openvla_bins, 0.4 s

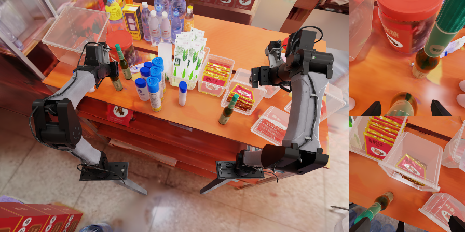R 337 -137 691, -2 -3 100, 100 -4 1, 92. L -311 -236 894, -1 -34 94, 100 -2 1, 59. Camera 859, 0 -45 -89

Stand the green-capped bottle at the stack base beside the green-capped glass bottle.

128 128 128 128 128 128 255 128 129 128 128 128 128 149
